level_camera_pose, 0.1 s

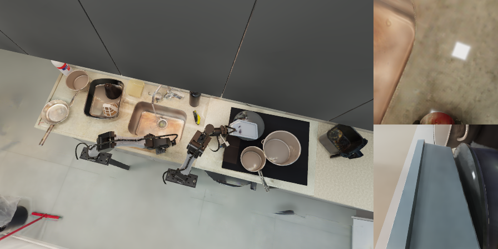R 309 1363 383, 100 1 7, -1 100 2, 50. L -163 1463 287, 26 96 6, 20 0 -98, 29. Camera 1477, 0 95 30, 100 0 0
R577841346600501507499600502050 L459866322526596506520500402029

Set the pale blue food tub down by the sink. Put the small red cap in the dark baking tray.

R577841346600501508499600500009 L459866322526596506520500402000
